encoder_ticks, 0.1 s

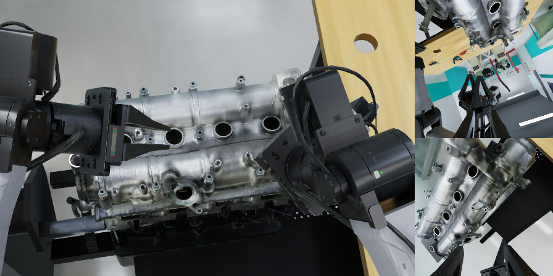R joints 22 85 109 -88 1 67, 281 -114 315, 40 16 -90, -63 -67 -39, 49. L joints -8 92 113 -83 56 -94, 299 51 371, 15 -85 -51, 91 -8 40, 19. Camera 0 2 987, 44 -2 -90, -1 -100 1
2303,3014,3290,1044,2057,2815,49,1963,3096,3329,1107,2682,973,19

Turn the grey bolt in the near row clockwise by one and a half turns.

2302,2997,3276,1040,2052,2798,50,1963,3096,3329,1107,2682,973,20
